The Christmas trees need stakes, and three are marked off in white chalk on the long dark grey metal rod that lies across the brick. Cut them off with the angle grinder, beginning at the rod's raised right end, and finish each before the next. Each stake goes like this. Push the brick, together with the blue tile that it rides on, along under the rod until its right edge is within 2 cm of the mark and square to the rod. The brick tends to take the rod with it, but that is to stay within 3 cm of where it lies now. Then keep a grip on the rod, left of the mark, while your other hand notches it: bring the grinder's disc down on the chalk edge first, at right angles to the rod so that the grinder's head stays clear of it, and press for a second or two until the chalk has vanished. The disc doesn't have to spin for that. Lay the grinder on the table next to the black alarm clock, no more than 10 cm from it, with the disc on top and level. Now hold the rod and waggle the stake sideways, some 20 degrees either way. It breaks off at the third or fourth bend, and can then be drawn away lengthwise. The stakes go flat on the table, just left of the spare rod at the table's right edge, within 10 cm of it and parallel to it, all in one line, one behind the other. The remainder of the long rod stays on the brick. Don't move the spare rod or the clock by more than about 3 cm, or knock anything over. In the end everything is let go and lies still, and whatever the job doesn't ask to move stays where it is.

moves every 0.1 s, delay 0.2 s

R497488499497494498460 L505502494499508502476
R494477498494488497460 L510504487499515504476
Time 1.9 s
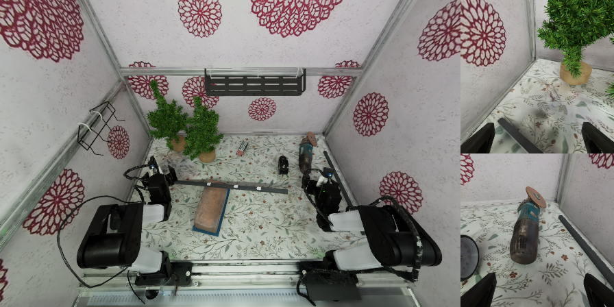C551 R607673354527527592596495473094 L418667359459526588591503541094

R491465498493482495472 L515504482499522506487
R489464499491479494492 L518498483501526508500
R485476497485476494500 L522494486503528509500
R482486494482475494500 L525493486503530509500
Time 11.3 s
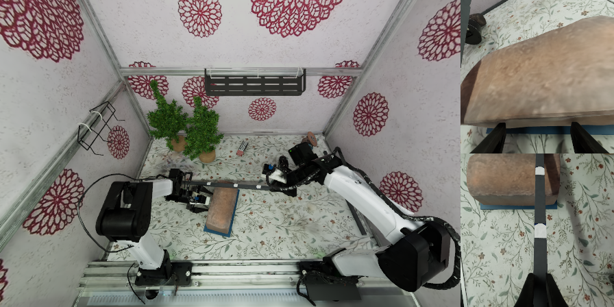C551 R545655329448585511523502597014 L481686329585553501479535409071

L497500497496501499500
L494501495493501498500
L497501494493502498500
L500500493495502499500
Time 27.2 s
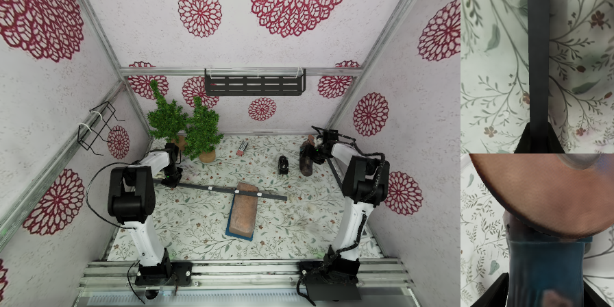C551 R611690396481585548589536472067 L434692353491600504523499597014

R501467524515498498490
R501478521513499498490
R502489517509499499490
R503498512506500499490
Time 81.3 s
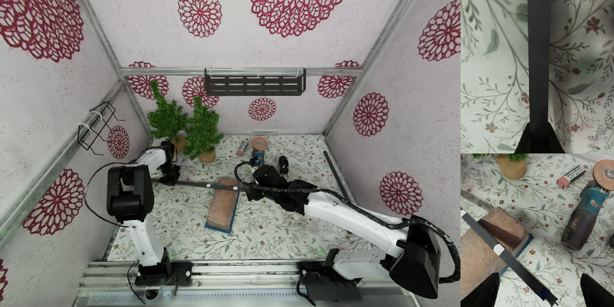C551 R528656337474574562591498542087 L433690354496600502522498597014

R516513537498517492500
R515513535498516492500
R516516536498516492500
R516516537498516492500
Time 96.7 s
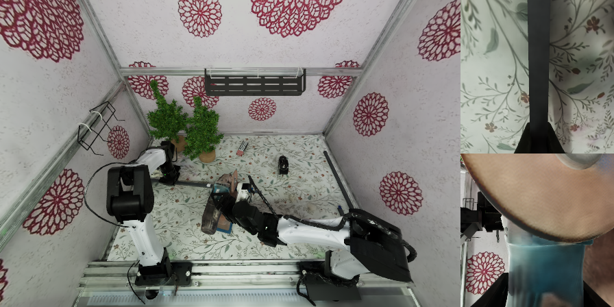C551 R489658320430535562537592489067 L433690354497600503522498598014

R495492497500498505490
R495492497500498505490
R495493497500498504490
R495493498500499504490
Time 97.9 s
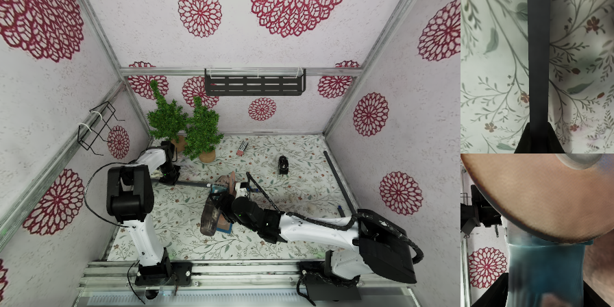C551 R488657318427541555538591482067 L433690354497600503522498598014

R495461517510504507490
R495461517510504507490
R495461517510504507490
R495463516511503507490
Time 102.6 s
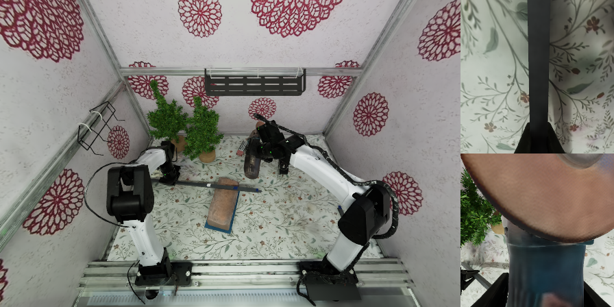C551 R530645371472577557591541490067 L433690354497600503521498598014

R523546520492497478490
R522554521492497475490
R523560521492498474490
R519552513493499479490
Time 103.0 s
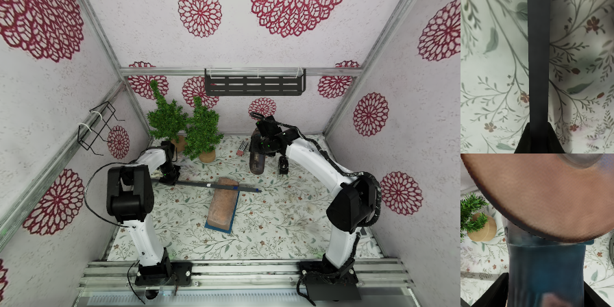C551 R535650378484581556596525492067 L433690354497600503521498598014

R519554508492499481490
R518555507493500482490
R519560509494500480490
R517554508495501483490
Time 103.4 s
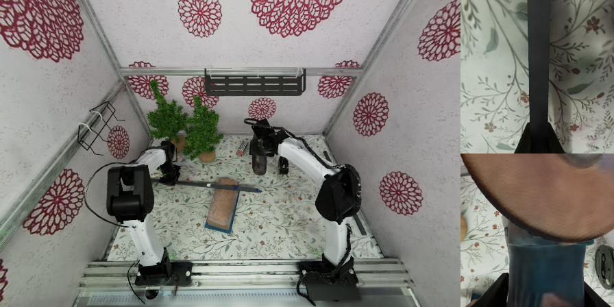C551 R539660383495584554599509494067 L433690354497600503521498598014

R517560507495502481490
R518562505494502479490
R519559503495502479490
R519560500494503482490
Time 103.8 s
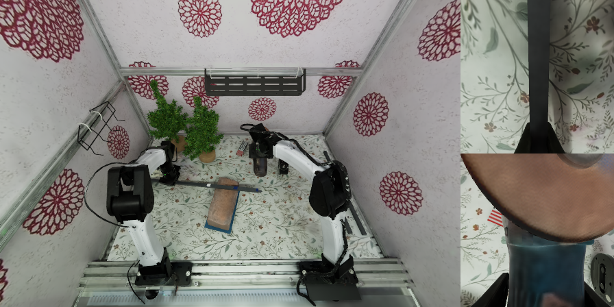C551 R541669387504585553600498496067 L433690354497600503521498598014

R517555496494503486490
R516550494495503488490
R516549492495503489490
R516546491494503488490
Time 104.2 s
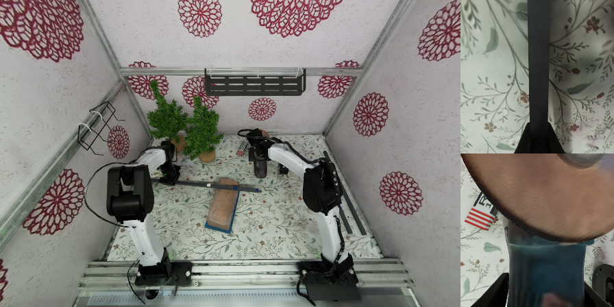C551 R542678389510584553599491497067 L433690354497600503521498598014

R516548489493504488490
R516548487493504488490
R516548486492504489490
R516547485492503489490
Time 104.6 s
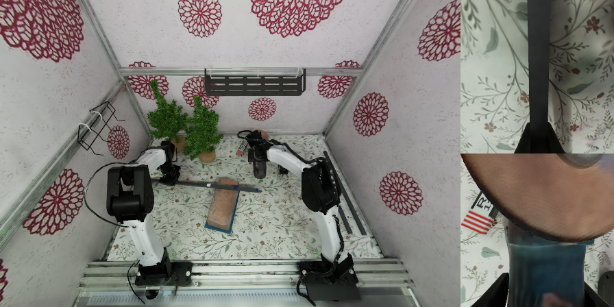C551 R542681391510583555599490497067 L433690354497600503521498598014

R513544486492503489490
R510542486492503489490
R510540485492504489490
R511537486493504489490
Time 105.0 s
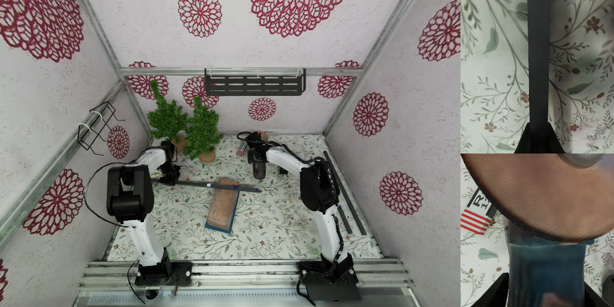C551 R542683391510583555599490497067 L433690354497600503521498598014

R513533487493504490490
R515530488494504490490
R517529489494505490490
R517529489494505490490
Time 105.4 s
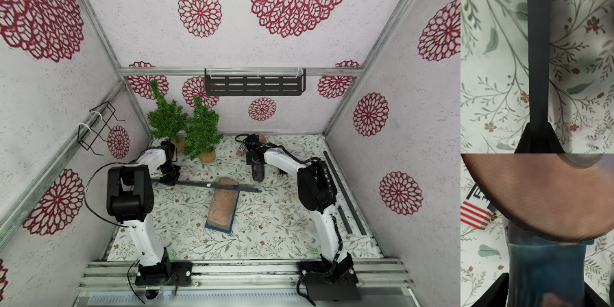C551 R540686390511584554599489498067 L433690354497600503521498598014

R516528489494504491490
R513523489495503492490
R510514490496502494490
R508508490496501496490
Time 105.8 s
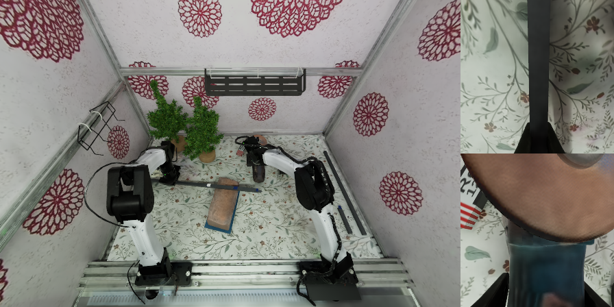C551 R542690390515584552599485496067 L433690354497600503522498598014

R507508490496501496490
R506508491496500497490
R506507491496500497490
R504506492496499498490
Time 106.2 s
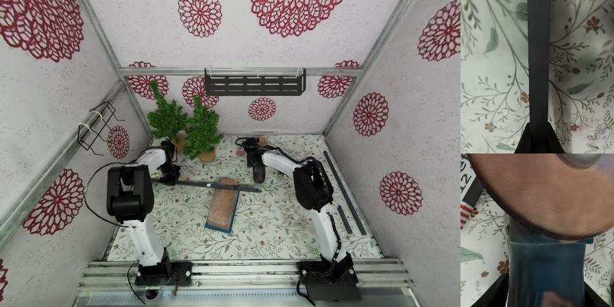C551 R543691390518583552598483494067 L433690354497600503522498598014

R503504493496499499490
R502504494496499499490
R502504494496499499490
R502503494496499499490
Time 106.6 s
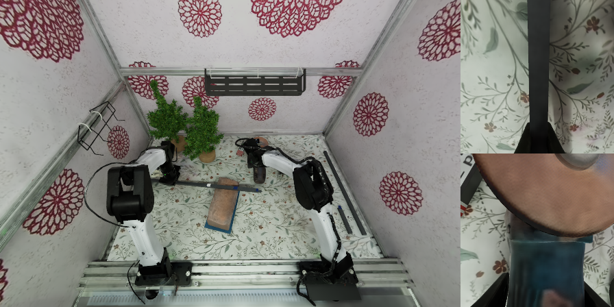C551 R544692389519583552598481493067 L433690354497600503522498598014

R502503494496499499490
R502503494497499499490
R502503494497499499490
R502503494497499499490
R502503494497499499490
R502503494497499499490
R502503494497499499490
R499504494497499499490
R497504495497499499490
R497504496497500500522
R496503496498500500522
R496503497498500500520
R491511499498499503500
R489521498496498504500
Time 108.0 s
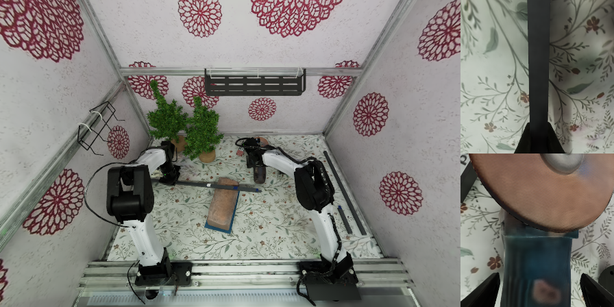C551 R545689388523582552597478493087 L433690354497600503522498598014

R489527496494498504500
R487520489493498504500
R487512483493498503500
R488492474494499502500
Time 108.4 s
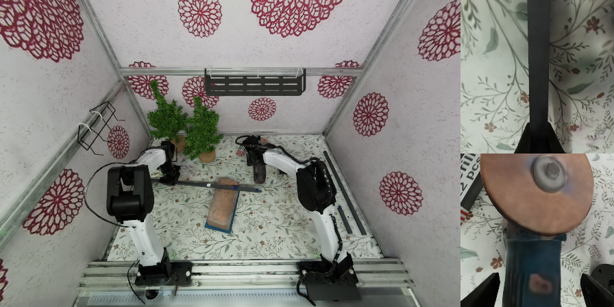C551 R545686389523581553597478493087 L433690354497600503522498598014

R490473467495500502500
R493461467496493504460
R495456471496486505460
R497463474495479505477
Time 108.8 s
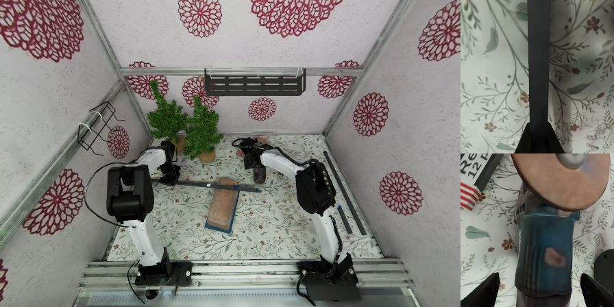C551 R541683382521584550597477497078 L433690354497600503522498598014

R495473476493475503500
R494479475492472502500
R493478475492471502500
R493478473493471503500
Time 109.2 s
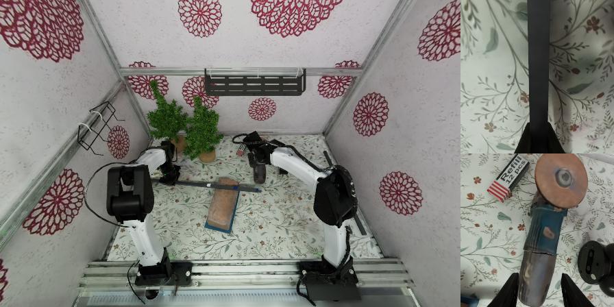C551 R539667375508585553597481515047 L433690354497600503522498598014

R493478471493471503500
R493483468493471503500
R492488468492471503500
R492496466492470503500
